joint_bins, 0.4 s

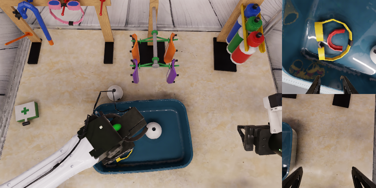R joints -11 61 64 -64 -8 -14, 251 -329 218, 52 6 -85, 10 -100 -1, 87. L joints -49 98 77 -70 3 -81, 193 71 110, -5 -4 -100, 53 -85 0, 39. Camera 154 -4 754, 34 1 -94, 2 -100 0

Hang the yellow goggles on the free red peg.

128 128 128 128 128 128 240 127 129 125 130 128 126 109
